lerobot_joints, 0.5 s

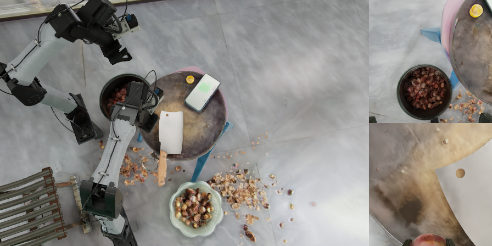R joints 53 107 99 -67 7 19, 263 69 436, 24 13 -96, 55 -84 3, 29. L joints 14 78 98 -83 7 11, 279 292 581, 47 -1 -88, 2 -100 2, 92. Camera 250 -275 1468, 12 26 -96, 91 -41 0
{"right_j1.pos": 52.9, "right_j2.pos": 107.4, "right_j3.pos": 98.6, "right_j4.pos": -67.0, "right_j5.pos": 6.8, "right_j6.pos": 18.5, "right_grip.pos": 32, "left_j1.pos": 13.6, "left_j2.pos": 78.0, "left_j3.pos": 98.4, "left_j4.pos": -83.4, "left_j5.pos": 6.9, "left_j6.pos": 10.5, "left_grip.pos": 100}

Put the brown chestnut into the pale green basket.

{"right_j1.pos": 50.4, "right_j2.pos": 102.1, "right_j3.pos": 98.5, "right_j4.pos": -68.0, "right_j5.pos": 5.7, "right_j6.pos": 14.6, "right_grip.pos": 0, "left_j1.pos": 13.6, "left_j2.pos": 78.0, "left_j3.pos": 98.4, "left_j4.pos": -83.4, "left_j5.pos": 6.9, "left_j6.pos": 10.5, "left_grip.pos": 100}
